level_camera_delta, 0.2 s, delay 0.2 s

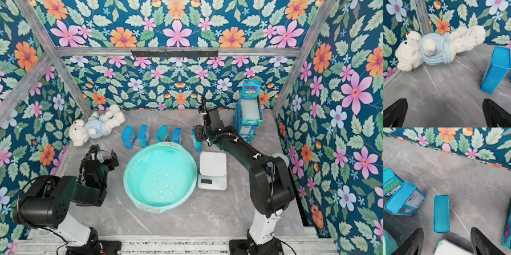R 51 734 580, -24 70 67, 94 -1 34, 60. L -415 800 487, -29 24 93, 96 6 28, 94. Camera 905, 0 78 63, 100 0 0

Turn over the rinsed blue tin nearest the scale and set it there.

R487531513500498500499 L500500500
